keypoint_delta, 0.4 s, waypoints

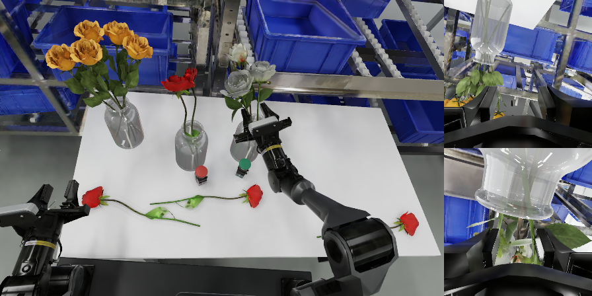R 172 609 455, -28 5 96, -93 24 -28, 44. L -299 635 208, -8 24 97, -97 22 -13, 48. Camera 845, 11 88 47, 99 -13 0

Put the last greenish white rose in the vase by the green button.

R499501498505500500497502498 L500500500496501499504499501
